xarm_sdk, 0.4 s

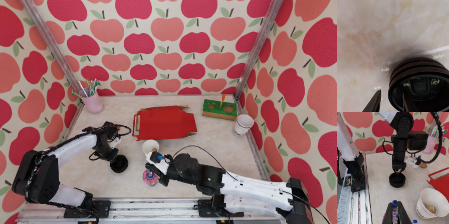R 111 6 236, 32 89 -31, 94 -33 2, 6. L 222 232 51, 0 -1 -100, -31 -95 1, 29. Camera -139 -82 861, 65 1 -76, -1 -100 -2
right.set_servo_cartesian([110.9, 5.5, 236.3, 176.5, -71.7, 74.0])
right.set_gripper_position(56)
left.set_servo_cartesian([222.2, 232.4, 50.7, 179.7, -0.2, -18.3])
left.set_gripper_position(262)

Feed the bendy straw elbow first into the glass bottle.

right.set_servo_cartesian([113.3, 2.8, 214.6, 178.1, -69.2, 70.9])
right.set_gripper_position(0)
left.set_servo_cartesian([222.3, 232.3, 50.9, 179.7, -0.3, -18.4])
left.set_gripper_position(266)
